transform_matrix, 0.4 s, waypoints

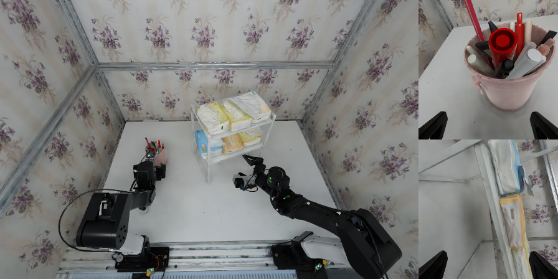R 318 -106 158, 78 57 -24, 38 -13 92, 93. L 378 326 77, 87 20 -45, 13 -97 -19, 93. Camera -126 58 874, 64 -2 -77, -2 -100 1
right matrix: -0.493 0.377 0.784 0.318 0.810 -0.130 0.571 -0.106 0.317 0.917 -0.241 0.158; gripper: 0.093
left matrix: 0.477 0.126 0.870 0.378 -0.110 -0.973 0.201 0.326 0.872 -0.191 -0.451 0.077; gripper: 0.093

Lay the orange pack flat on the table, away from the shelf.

right matrix: -0.576 0.249 0.779 0.363 0.809 0.033 0.587 -0.081 0.120 0.968 -0.221 0.173
